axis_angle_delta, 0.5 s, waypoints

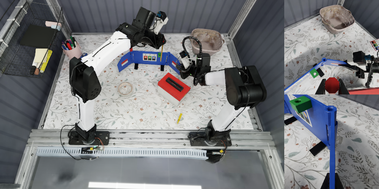R 406 -171 69, 67 54 -52, 63 -77 1, 4. L 416 -63 257, 45 -64 -63, -70 -69 20, 16. Camera -196 23 840, 47 2 -88, 1 -100 -1

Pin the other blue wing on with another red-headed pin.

right position: 0.0 0.0 0.0; gripper: 0.0
left position: 4.3 -4.3 0.8; rotation: -0.22 -0.92 -0.31 23.3; gripper: 0.0
